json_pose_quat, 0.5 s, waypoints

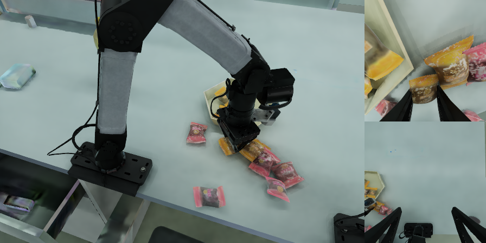R 271 -353 307, 45 1 -89, 2 -100 0, 95. L 153 32 22, 0 -1 -100, -77 -64 0, 41. Camera -279 25 551, 64 22 -73, 32 -95 -1
{"right": {"position": [0.271, -0.353, 0.307], "rotation": [0.001, -0.973, -0.008, -0.232], "gripper": 0.095}, "left": {"position": [0.153, 0.032, 0.022], "rotation": [0.003, 0.906, -0.424, 0.004], "gripper": 0.041}}

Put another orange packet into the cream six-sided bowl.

{"left": {"position": [0.151, 0.036, 0.015], "rotation": [0.000, 0.905, -0.426, -0.002], "gripper": 0.031}}
